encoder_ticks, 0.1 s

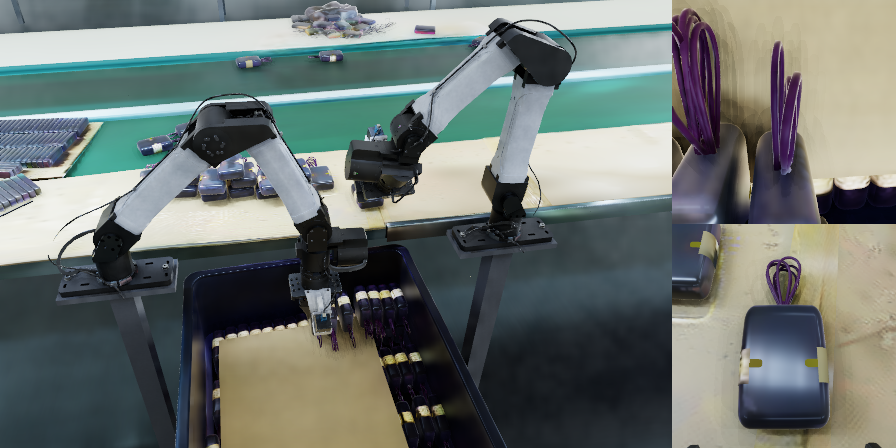R joints 86 86 42 -36 44 77, 137 -144 64, 70 6 -71, 9 -100 0, 75. L joints -93 137 73 -26 -2 87, -9 15 -138, 5 2 -100, 0 100 2, 25. Camera -813 116 697, 79 -14 -60, -18 -98 0
3023,3029,2521,1637,2553,2919,75,995,3611,2877,1749,2021,3041,25

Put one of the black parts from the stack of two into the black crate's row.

3011,3039,2512,1663,2547,2902,74,995,3612,2877,1749,2022,3041,14
